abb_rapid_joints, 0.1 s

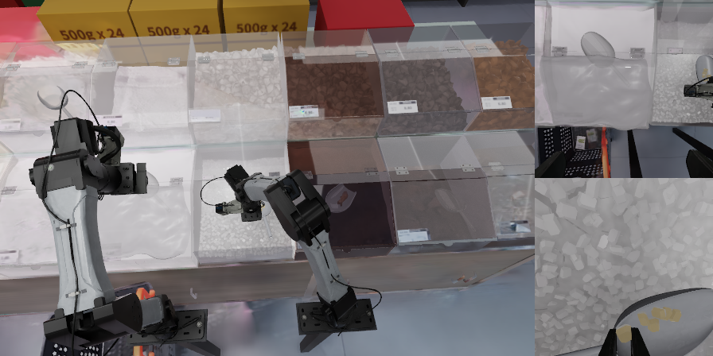R joints 34 126 77 -31 5 -59, 361 -5 85, 19 2 -98, 98 4 20, 13. L joints 13 76 98 -83 5 11, 275 277 446, 49 2 -87, 2 -100 -1, 92. Camera -141 -38 1064, 55 -3 -84, -6 -100 -1
T_ROB_R: MoveAbsJ [33.9,126.2,77.5,-31.1,5.4,-59.1], vmax, fine, tool0;
T_ROB_R: g_MoveTo 12.6;
T_ROB_L: MoveAbsJ [13.1,76.3,98.3,-83.2,5.3,10.8], vmax, fine, tool0;
T_ROB_L: g_MoveTo 92.2;

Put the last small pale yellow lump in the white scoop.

T_ROB_R: MoveAbsJ [30.3,124.3,77.4,-30.5,9.6,-54.6], vmax, fine, tool0;
T_ROB_R: g_MoveTo 0.0;
